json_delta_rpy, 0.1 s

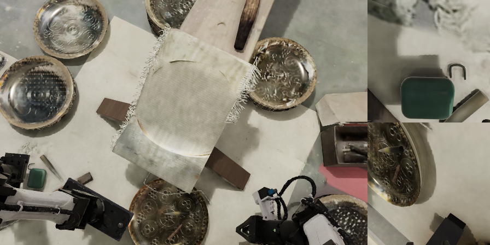R 141 -193 135, -34 51 -79, 17 -79 -59, 22. L -38 463 85, -5 12 -99, 92 39 0, 81. Camera 155 2 1039, 20 10 -98, 47 -88 0

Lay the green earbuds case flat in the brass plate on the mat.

{"right": {"grip": 0.24}, "left": {"position": {"x": 0.3, "y": -0.5, "z": -0.1}, "grip": 0.87}}
